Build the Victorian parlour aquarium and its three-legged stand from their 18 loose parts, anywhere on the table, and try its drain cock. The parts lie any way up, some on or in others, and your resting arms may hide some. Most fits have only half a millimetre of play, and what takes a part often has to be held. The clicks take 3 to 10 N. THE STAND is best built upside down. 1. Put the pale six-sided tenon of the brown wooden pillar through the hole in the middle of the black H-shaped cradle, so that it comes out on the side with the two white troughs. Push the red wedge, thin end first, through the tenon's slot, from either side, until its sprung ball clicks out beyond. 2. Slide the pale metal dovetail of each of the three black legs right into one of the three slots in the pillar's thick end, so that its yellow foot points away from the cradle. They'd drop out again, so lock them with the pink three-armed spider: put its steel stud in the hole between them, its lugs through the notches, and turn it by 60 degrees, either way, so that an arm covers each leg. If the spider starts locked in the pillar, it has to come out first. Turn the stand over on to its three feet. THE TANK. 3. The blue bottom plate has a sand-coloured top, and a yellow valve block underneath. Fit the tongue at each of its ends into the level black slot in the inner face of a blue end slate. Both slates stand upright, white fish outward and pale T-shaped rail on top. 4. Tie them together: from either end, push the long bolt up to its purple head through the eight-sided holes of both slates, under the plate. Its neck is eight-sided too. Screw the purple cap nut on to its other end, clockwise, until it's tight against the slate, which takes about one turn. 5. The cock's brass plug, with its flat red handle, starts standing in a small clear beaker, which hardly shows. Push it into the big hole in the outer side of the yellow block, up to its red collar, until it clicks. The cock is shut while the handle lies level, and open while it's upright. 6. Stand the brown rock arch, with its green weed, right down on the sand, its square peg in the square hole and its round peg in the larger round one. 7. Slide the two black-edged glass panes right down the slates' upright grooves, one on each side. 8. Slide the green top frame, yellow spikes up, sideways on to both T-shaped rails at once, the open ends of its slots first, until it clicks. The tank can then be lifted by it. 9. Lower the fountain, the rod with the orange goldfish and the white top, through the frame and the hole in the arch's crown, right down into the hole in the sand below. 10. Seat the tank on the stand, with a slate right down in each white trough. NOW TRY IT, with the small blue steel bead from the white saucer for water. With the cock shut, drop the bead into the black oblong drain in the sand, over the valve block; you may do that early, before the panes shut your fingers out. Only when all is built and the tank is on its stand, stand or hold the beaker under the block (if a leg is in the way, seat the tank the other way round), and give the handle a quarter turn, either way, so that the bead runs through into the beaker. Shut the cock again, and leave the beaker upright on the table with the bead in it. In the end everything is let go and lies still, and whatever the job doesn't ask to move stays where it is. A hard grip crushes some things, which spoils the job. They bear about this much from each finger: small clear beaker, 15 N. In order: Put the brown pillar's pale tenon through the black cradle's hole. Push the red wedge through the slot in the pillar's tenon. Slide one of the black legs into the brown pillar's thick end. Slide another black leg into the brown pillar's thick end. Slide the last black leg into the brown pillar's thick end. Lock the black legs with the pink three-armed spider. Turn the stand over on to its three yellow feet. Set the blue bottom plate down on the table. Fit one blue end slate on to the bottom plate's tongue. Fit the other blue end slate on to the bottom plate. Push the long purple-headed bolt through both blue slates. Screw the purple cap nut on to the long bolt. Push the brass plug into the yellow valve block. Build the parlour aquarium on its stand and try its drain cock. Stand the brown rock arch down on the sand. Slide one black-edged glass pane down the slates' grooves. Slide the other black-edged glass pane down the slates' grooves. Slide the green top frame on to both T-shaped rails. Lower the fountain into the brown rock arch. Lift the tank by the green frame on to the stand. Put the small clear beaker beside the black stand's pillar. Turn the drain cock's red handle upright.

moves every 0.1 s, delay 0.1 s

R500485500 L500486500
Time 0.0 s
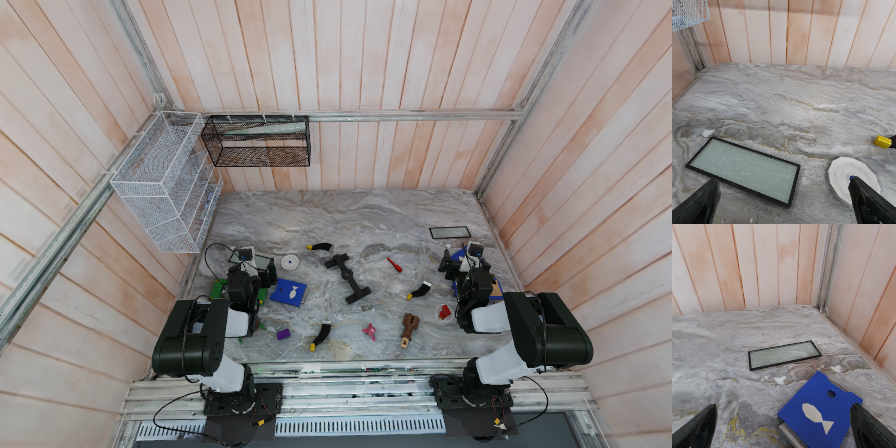C551 R603690378522519596597498478092 L436696375498528596600496504093

R500470500 L500472500
R499454499498499500500 L500458500499500500500
R497448499495499500500 L501452501497500500500
R493469494484497501500 L502467496487501500500
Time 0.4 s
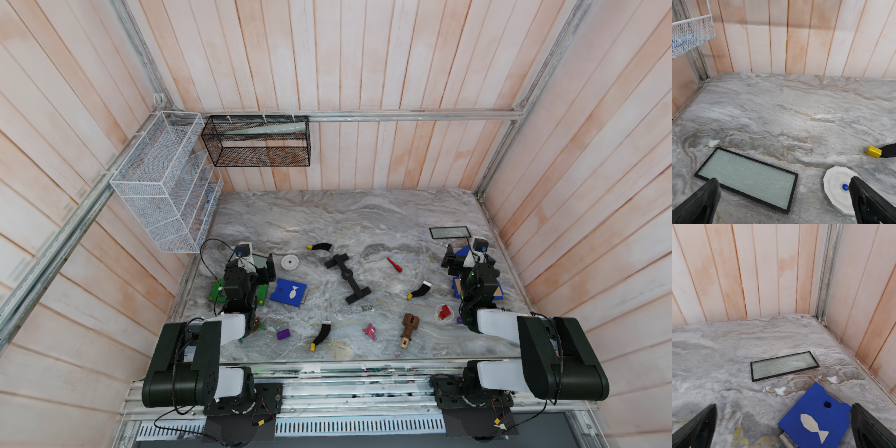C551 R603675378522514596597499477092 L437683375498524597600496504093

R491493489473496502500 L503484489477501500500
R488515485466494502500 L503501484471501500500
R487523482464493502500 L504510480468501500500
R486524479465493503500 L504516478467501500500
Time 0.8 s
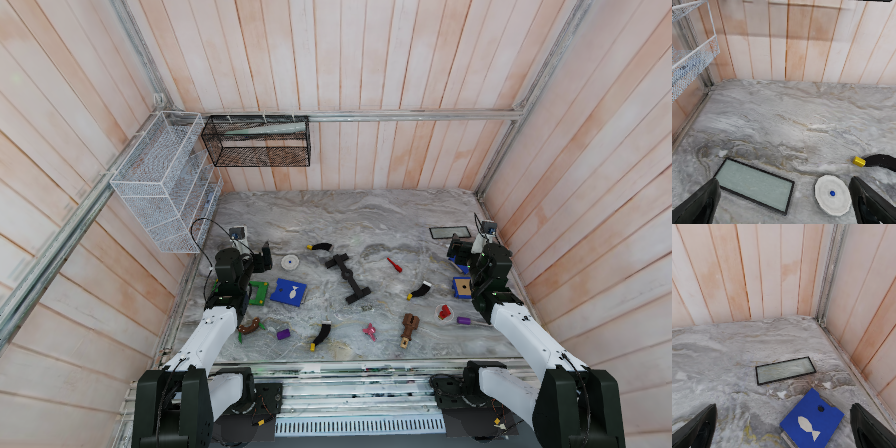C551 R601669376519534592598496481092 L437673374498540592600496504093

R485519478467493503500 L505516477467502500500
R485514477469494503500 L505512477469502500500
R485513478469494503500 L505511476470502500500
R486515477468494503500 L506512475470502501500
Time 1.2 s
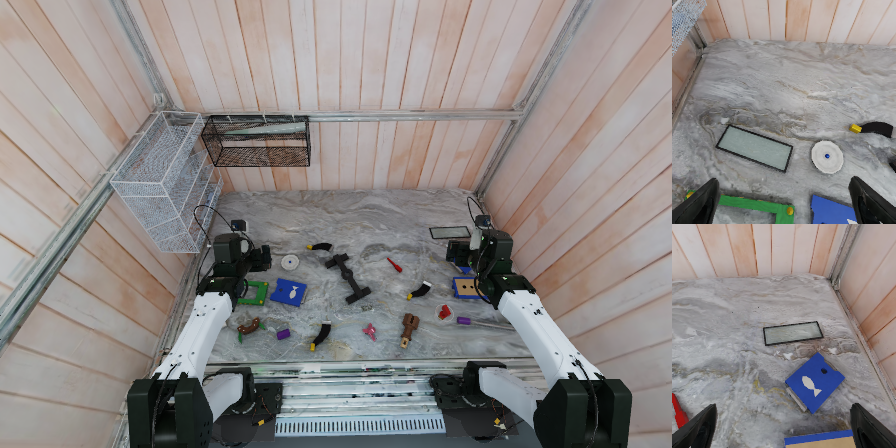C551 R597670372513559580599493489092 L437674370499563578600496505093

R486515475468495504500 L506510474470502501500
R486513474469495504500 L506507475470502501500
R486511473469495504500 L505506474471502501500
R487510473471496504500 L504506473472502501500
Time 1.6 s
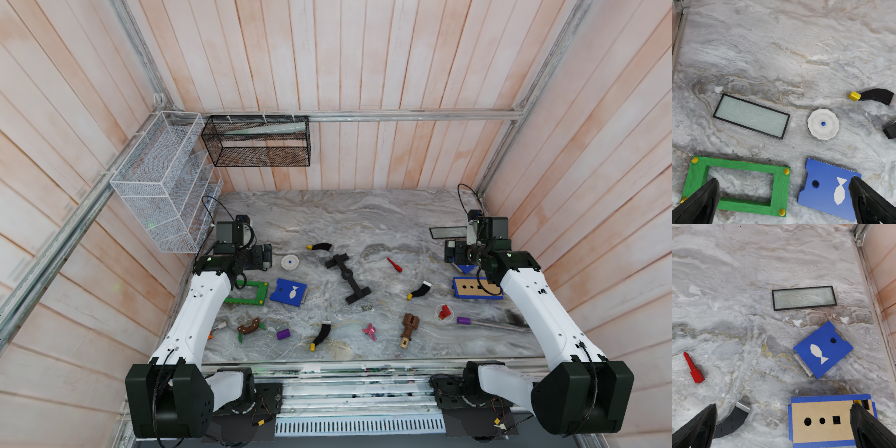C551 R594672369508579561600494495092 L439674366500581559600497503093

R488509474473497504500 L503506473474502502500
R489508474477497503500 L503505475477502502500
R492506479483498503500 L502504479484501502500
R493504481485499502500 L501503481485501502500
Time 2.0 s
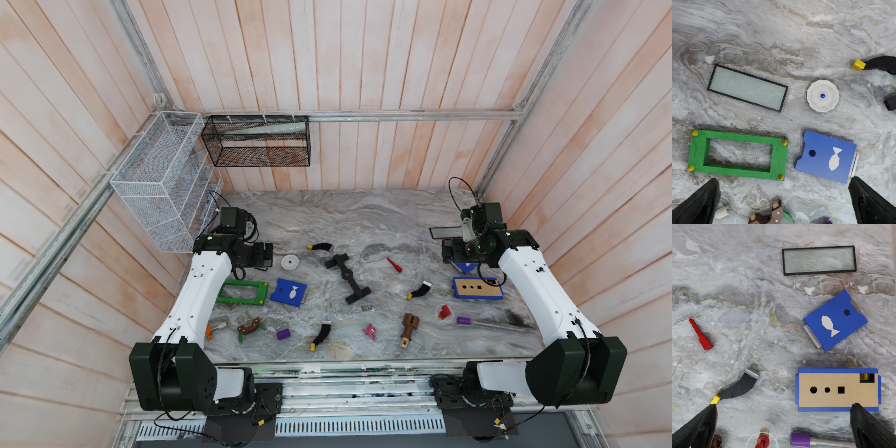C551 R591673365504589545600495499092 L440674363501590544600498503093

R493502482485499502500 L501502482485501502500
R492501484483499503500 L501499485484501502500
R492501484484499503500 L501500484485501502500
R494502485487499502500 L500501485488501502500
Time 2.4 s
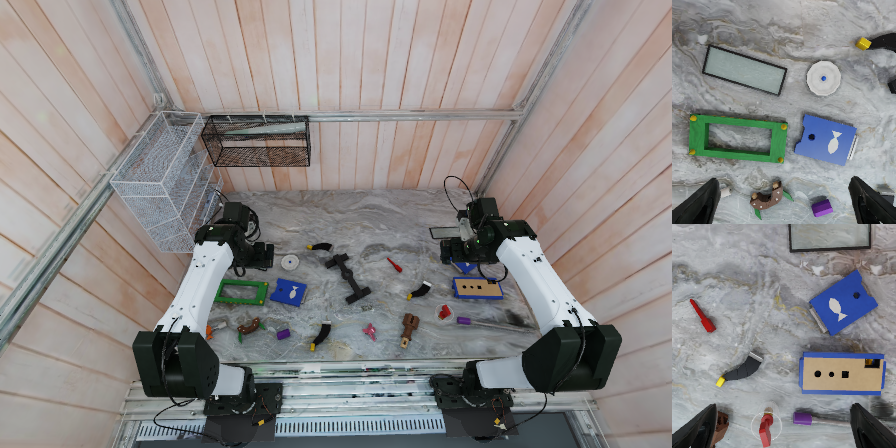C551 R590674363503595532600497501092 L441674360501595532600499502093

R495502485491499502500 L500501486491501501500
R497501488494499501500 L499501489494501501500
R497500491496500501500 L499500492496501501500
R497499492496500501500 L500500494496501501500
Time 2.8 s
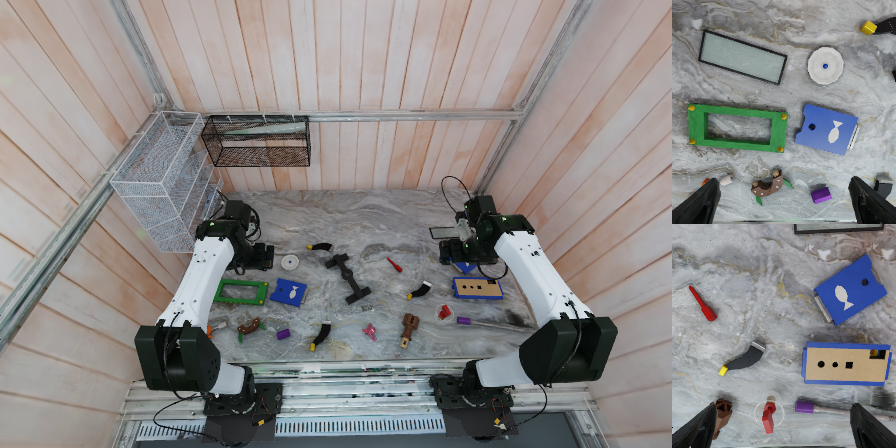C551 R589674361502596528600498501092 L441674358501596528600499502093

R497499493497500501500 L500500494497501501500
R498499493497500501500 L500500494497501501500
R498499494497500501500 L500499494497501501500
R498499494497500501500 L500500494497501501500
R498499494497500501500 L500500494497501501500
R498499494497500501500 L500500494497501501500
R498499494497500501500 L500500494497501501500
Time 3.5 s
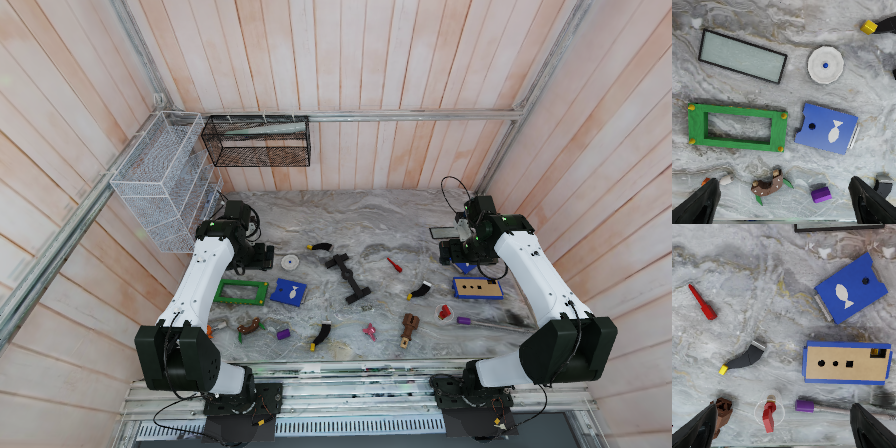C551 R589674361502596527600498501092 L441674358501596528600499502093

R498499495 L500500494497501501500
R498500496 L499499495497501501500
R499501497 L499499497
R499501499
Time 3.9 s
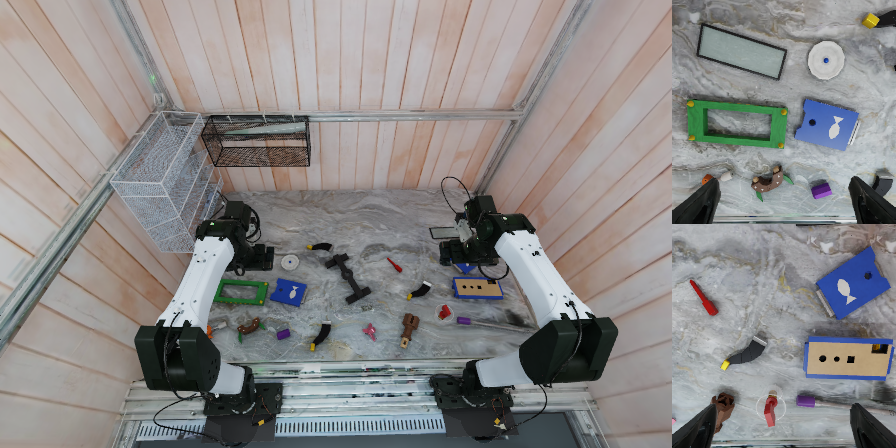C551 R589674359501597525600499501092 L441674357500597526600499501093

hold
hold
hold
hold
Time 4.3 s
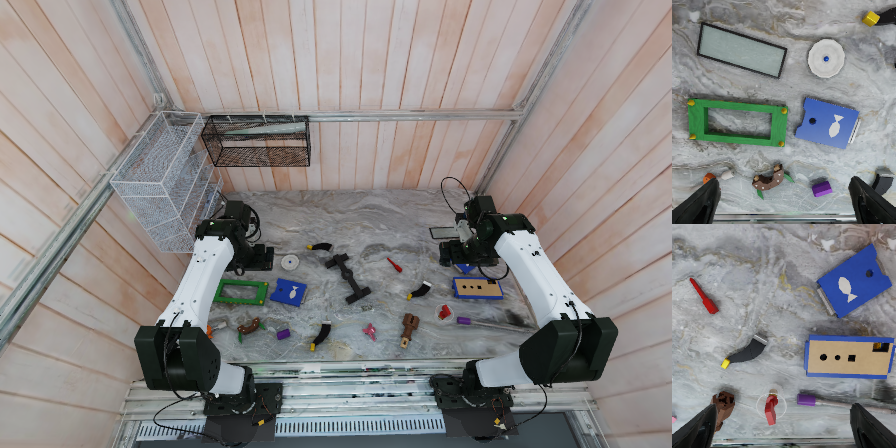C551 R589674359501597525600499501092 L441674357500597525600499501093

hold
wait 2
R490507493494504501495 L498493497505500498500
R480515486488508502495 L496487494509501495500
R473522479482512502492 L495481490514502493500
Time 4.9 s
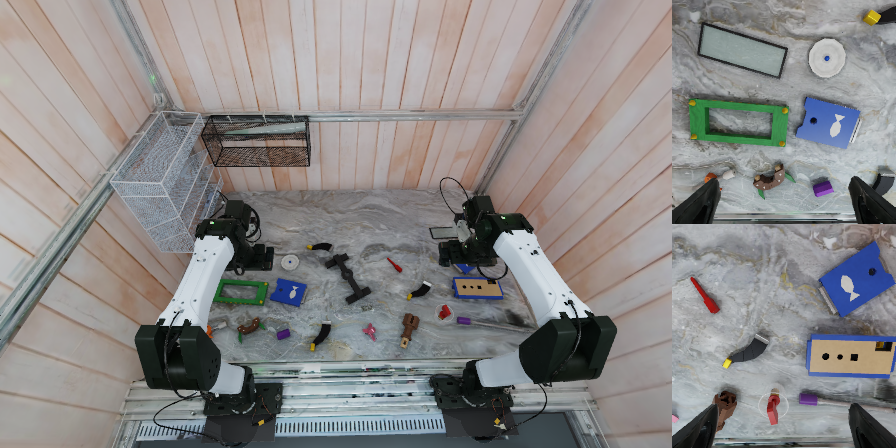C551 R585675358500598521600500500088 L441673356500596526600500500093

R473525474480516500494 L494479488517502492500
R475524472480518497492 L496480490518504492500
R475522471480519495494 L498481493518505493500
R476522471481520492492 L499482495519506494500
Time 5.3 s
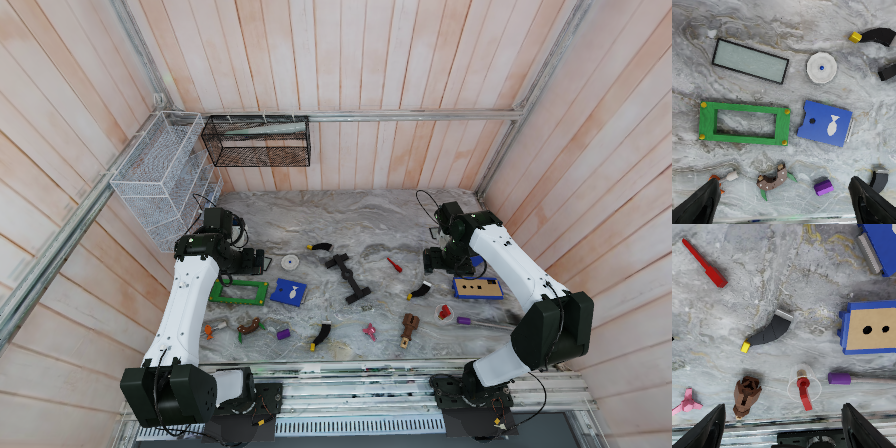C551 R576682353501600504600499490079 L437667352505592540600495500093

R477522471481520489495 L499481496520506495500
R478522470482520486492 L499480496520507496500
R480521470483520484494 L499479497521507497500
R482520470486519481492 L499480498521507499500
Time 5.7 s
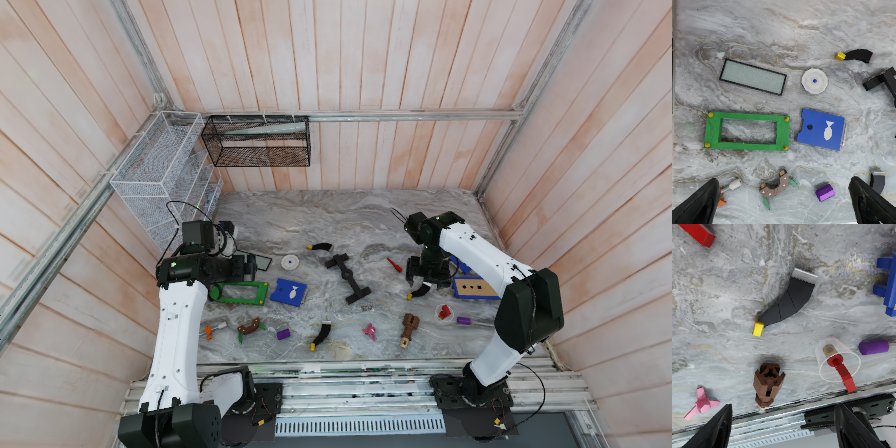C551 R563691345510598483596486475068 L435661348509582556600492496093

R484518470487518479495 L499480498521508500500
R493512477491514482500 L501484502516507500500
R497509480493513482495 L502485503515507500500
R500507481494511483495 L502487504514507501500
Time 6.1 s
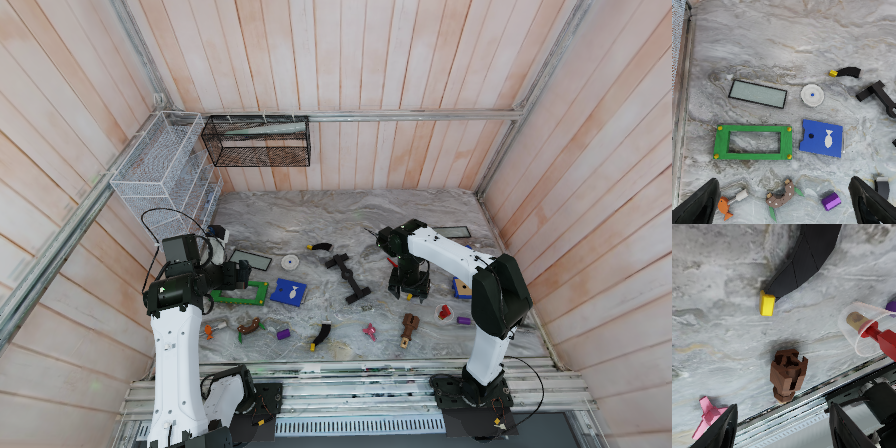C551 R555697339520594473589471466061 L434656345511574567599494491093

R500506481494510483500 L501488502514505501500
R502506482493507484500 L501487502513505501500
R507505483494506486500 L502487503513505501500
R510504485495505487500 L501489504511505501500
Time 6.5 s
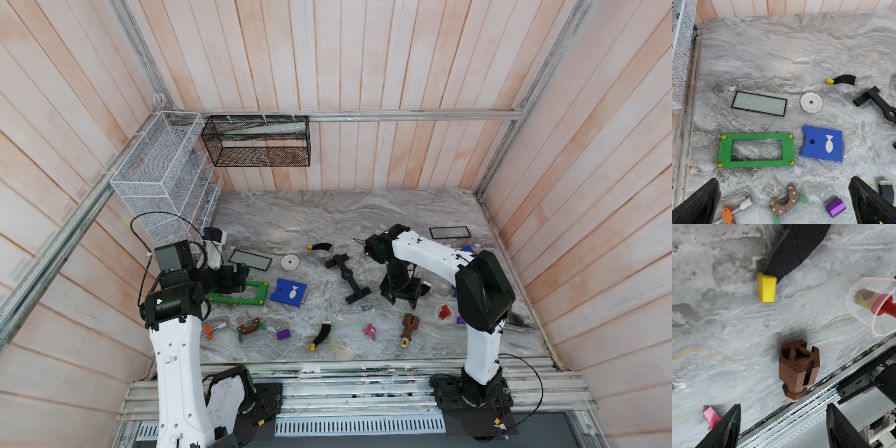C551 R551700337527591468583462460059 L433654344511568573599496489093

R512504485495503488500 L502490503511505501500
R512505485495502489500 L501490504510504501500
R513506485494502489500 L501490503510504501500
R514506485494502489500 L501490503511504501500
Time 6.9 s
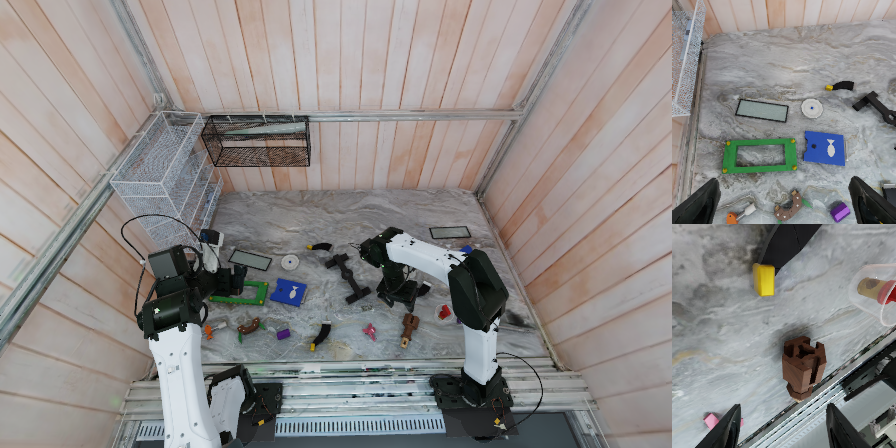C551 R550702335529590468581459457059 L432652343511564576599498487093

R514506485494501489500 L501491503510504501500
R515504486495500490500 L503493504508504501500
R515502487495500491500 L503493506507504501500
R515501489495500492500 L503494506506503500500
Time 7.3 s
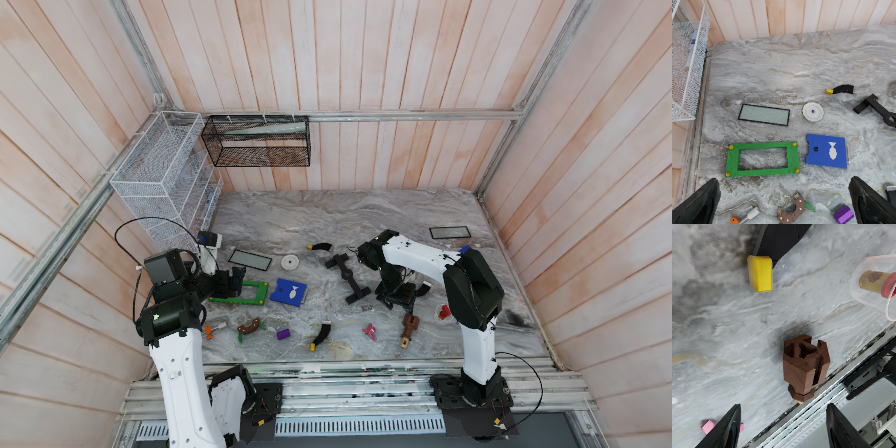C551 R550703334531589466578456456059 L432651342511562578599500486093

R515500490496499492500 L503494506506503500500
R515500490495499493500 L503494505506503500500
R515500490495499493500 L503495505506503500500
R515500490495499493500 L503495505506503500500
R515500490495499493500 L503495505506503500500
R515500490495499493500 L503495505506503500500
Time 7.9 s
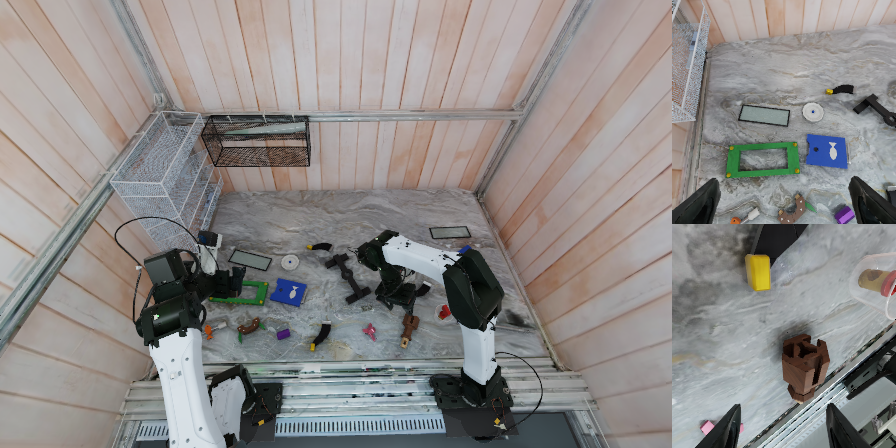C551 R550704334531589466578456456059 L432651342511562578599500486093

R514500491496499493500 L503495505506503500500
R511499493497499494500 L503495505506503500500
R508498496498499496500 L502495505505502500500
R506498497498500497500 L501495504504501500500
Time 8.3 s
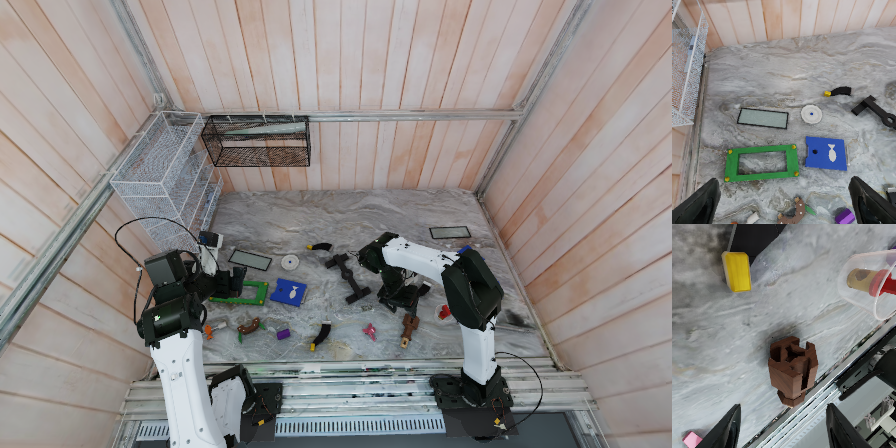C551 R552704332535587464577452458059 L433651343513559580599500484093

R505499497498500497500 L500497503
R504499497 L500499501
R504499498
R504498498
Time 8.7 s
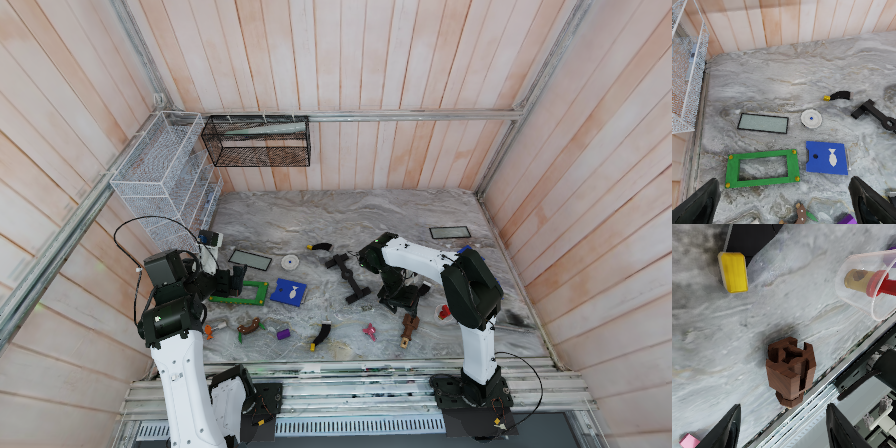C551 R552704332536586464576451458059 L433650344513558581599501484093

R504498498
R503498498
R503498498
R504498498
R504498498
R503498498
R503498498
R503498498
R503498498
R504498498
R503498499
R502499499
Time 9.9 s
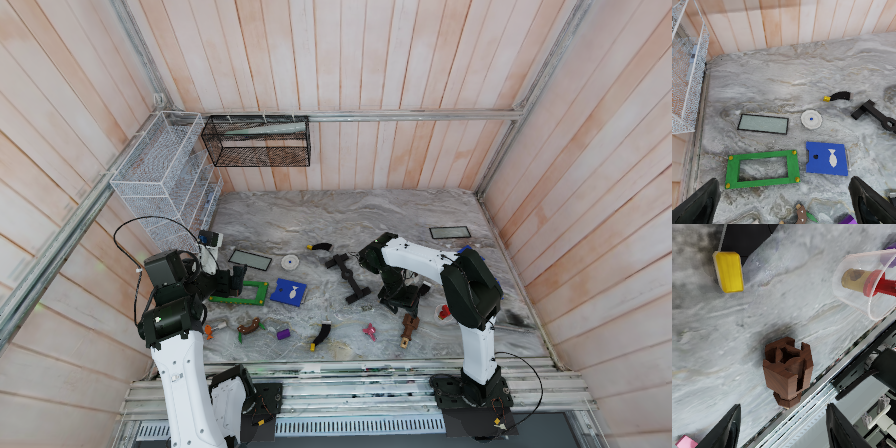C551 R553704332536586463576450459059 L433650344513557581599501484093

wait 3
R504505497
R506511495500499500500
R508516493
R505516496502499501500
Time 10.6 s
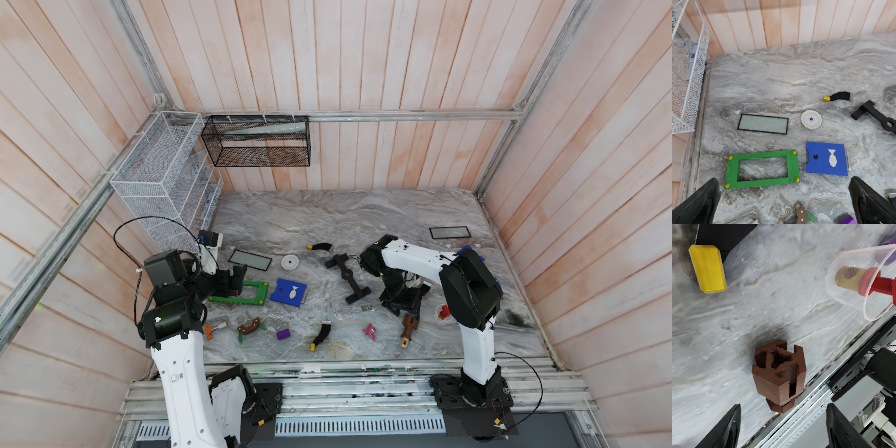C551 R555705330539583461574447460059 L433650344513557581599501484093

R501514500504499503500
R498509503505499504500
R498507504505499504500
R498506504505499504500
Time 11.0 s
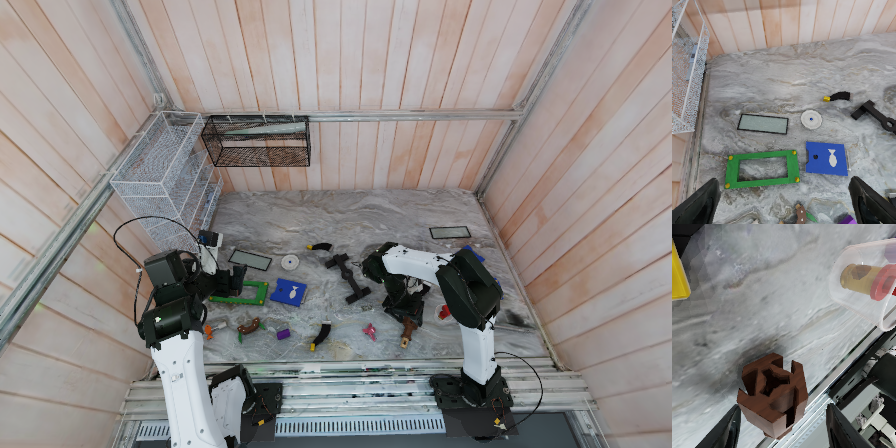C551 R557710327540583460574445461059 L433650344513557581599501484093

R499506502504499503500
R499506502504499503500
R498505502504499503500
R498503503504499504500
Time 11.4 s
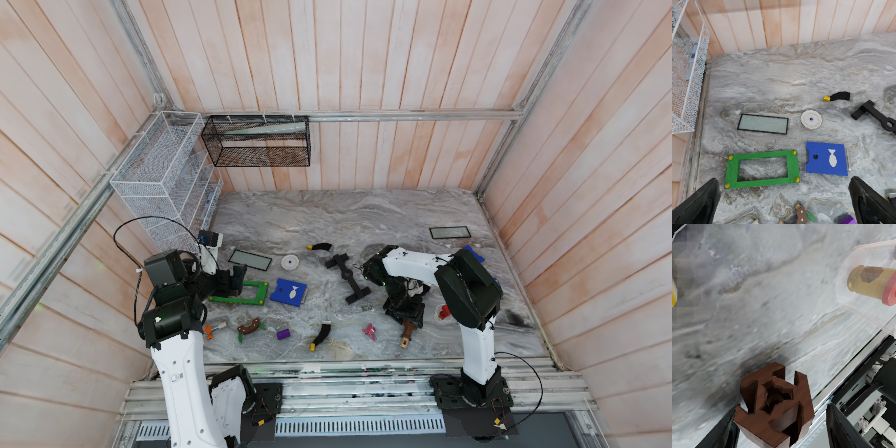C551 R558712327541582461574445461059 L433650344513557581599501484093

R497501504504499504500
R497501504504499504500
R497501504504499503500
R497501504504499503500
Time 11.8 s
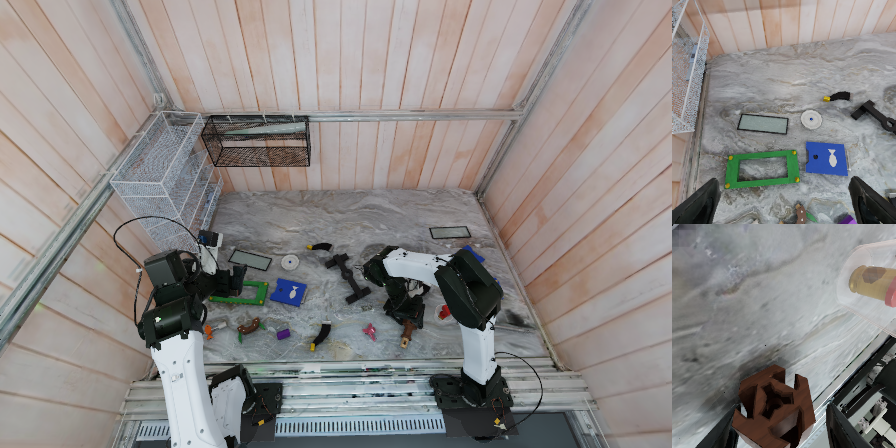C551 R558712327541583461574445461059 L433650344513557581599501484093

R497501504504499504500
R497501504504499503500
R496501504504499503500
R496501504504499503500
R496501504504499503500
R497501504504499503500
R496501504504499504500
R496501504504499503500
R496501504504499503500
R496501504504499503500
R496501504504499504500
R496501504504499504500
R496501504503499503500
R496501504503499503500
R497501504503499503500
R496501504503499503500
R496501504503499503500
R497501504503499503500
R496501504503499503500
R496501504503499503500
R496501504503499503500
R496501504503499503500
R496501504503499503500
R496501504503499503500
R497501504503500503500
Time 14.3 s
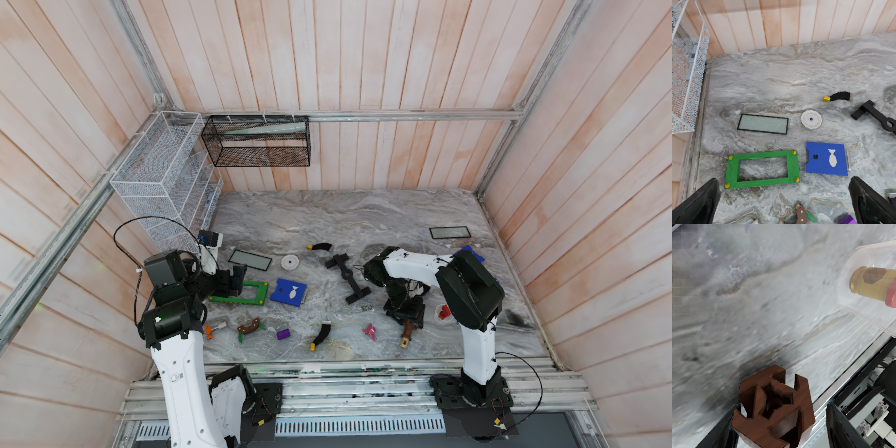C551 R558712327540583462575446461059 L433650344513557581599501484093

R497501504502500503500
R497500503
R498500502
R498500502
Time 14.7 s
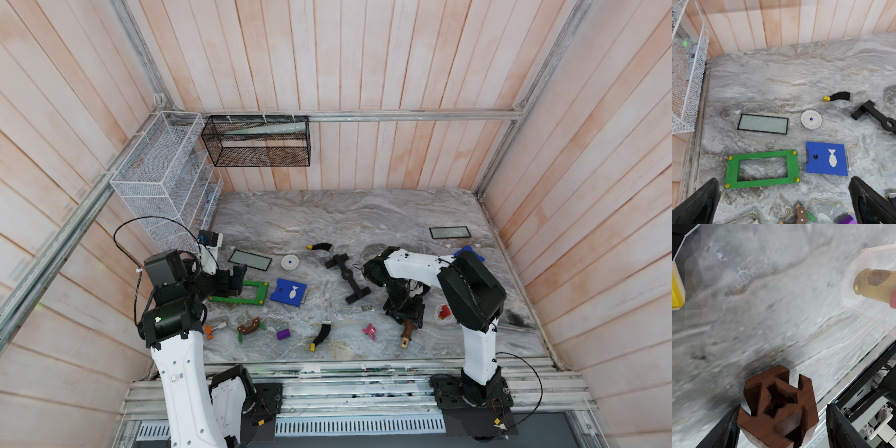C551 R558712327539585464575448460059 L433650344513557581599501484093

R498500502
R498500502
R498500502
R498500502
R498500502
R498500501501500501467
R498500501501500501467
R500498499499500500482
R501498499499500500487
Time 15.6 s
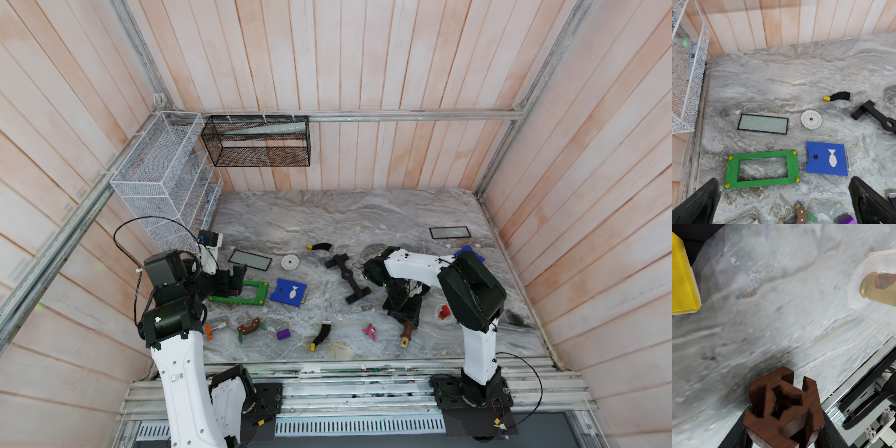C551 R557713328538585465576449460040 L433650344513557581599501484093

R500498499499500500487
R500498498499501499487
R500498498
R500498499
R500498499
R500498499
R500498499
R500498499
R501498498
R501499497
R502499496
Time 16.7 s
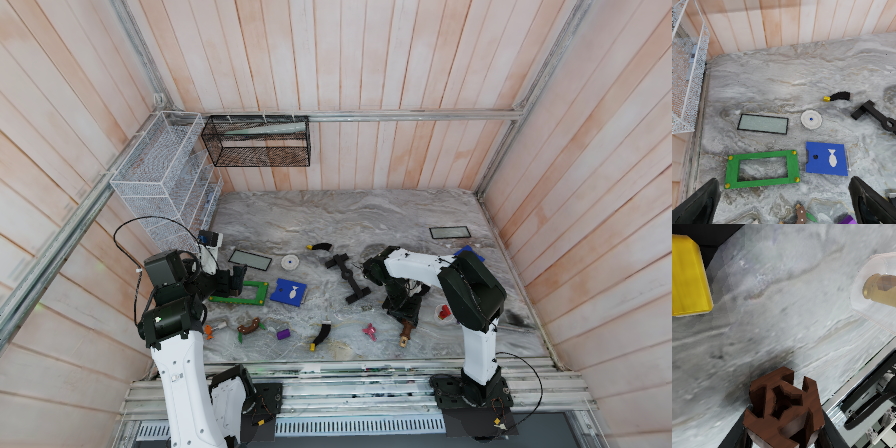C551 R557713328538586466577450459040 L433650344513557581599501484093

R502499496
R503499496
R503499496
R503499496
R502487497498500500490
R501475497
R496469501499498507490
R492467504499495514490
R490472506498492520490
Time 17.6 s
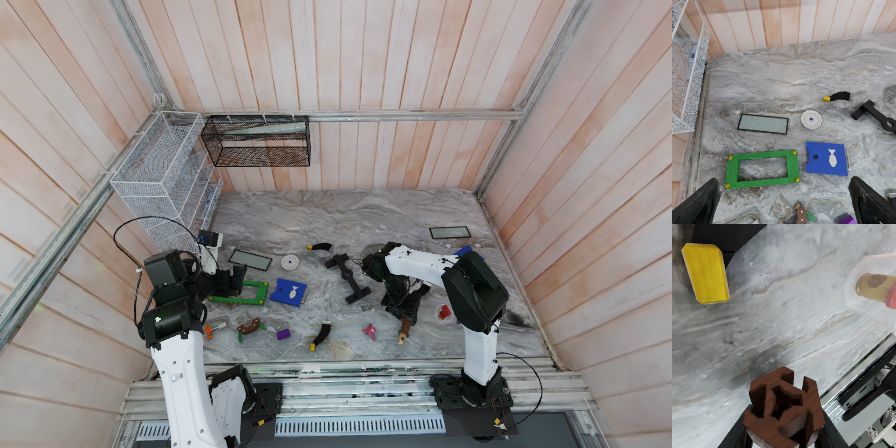C551 R555709330535588467579454459040 L433650344513557581599501484093

R488480508498490522490
R486486509499488524490
R483489511501487525490
R480489514503486527490
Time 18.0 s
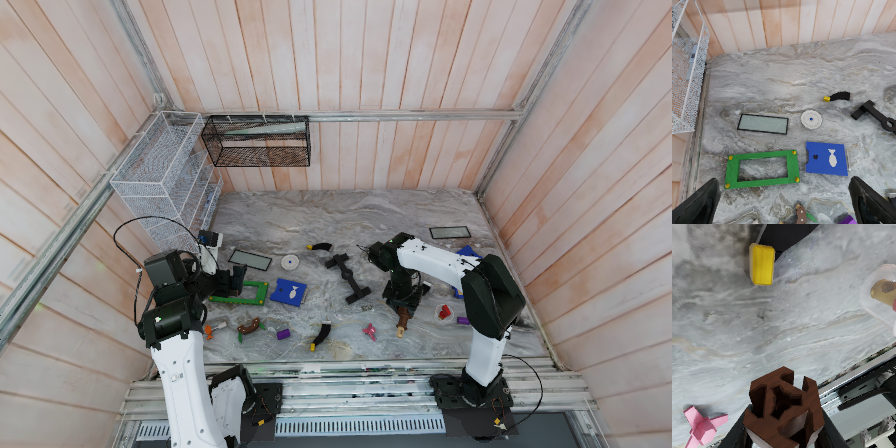C551 R552703333519593469589470465040 L433650344513557581599501484093

R479489516505485528490
R478489516507484528490
R478490517508484528490
R478490516509484527490
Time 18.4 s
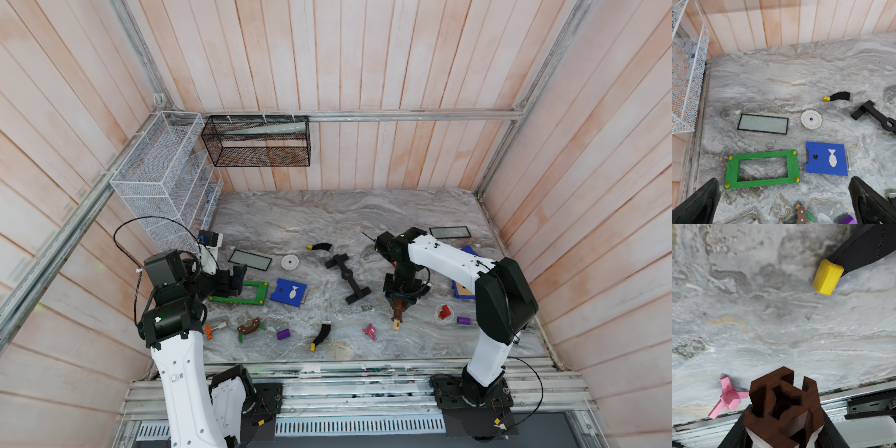C551 R546700338497597475597497478040 L433650344513557581599501484093

R478491516510483526490
R477491516511483526490
R477489516513483526490
R477488517514483526490
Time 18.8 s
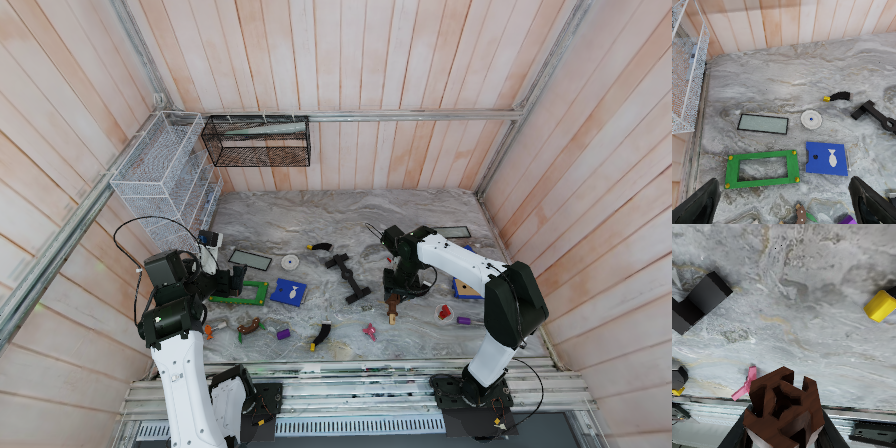C551 R542698342479596480598519491040 L433650344513557581599501484093

R476487518516482526490
R476487519517482526490
R475486520518482526490
R475485520520482526490
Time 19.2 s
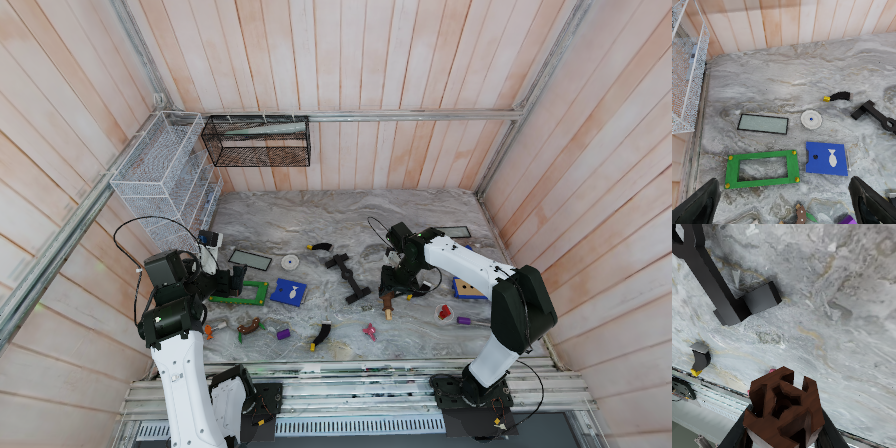C551 R538697345465593485593536506040 L433650344513557581599501484093

R475483521521482525490
R475482520522482525490
R475480521523482525490
R475480521524482525490
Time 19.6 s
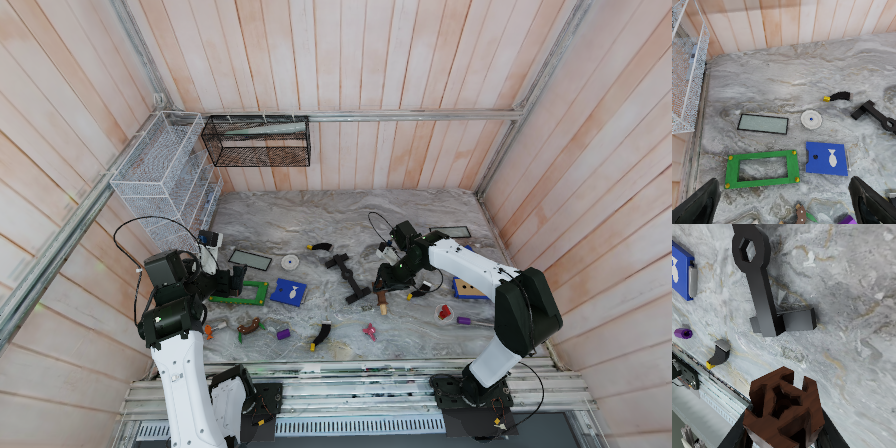C551 R533696349449585492581551527040 L433650344513557581599501484093

R475479521525482524490
R475478521527482524490
R476476521528482524490
R477475521529482523490
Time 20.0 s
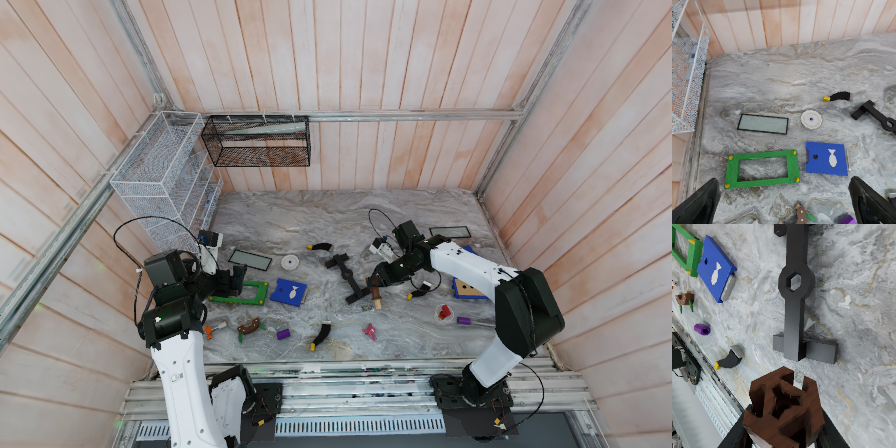C551 R528695353436577498567558546040 L433650344513557581599501484093

R477473522529482523490
R476473522530482522490
R477475521530482522490
R478478519530483521490
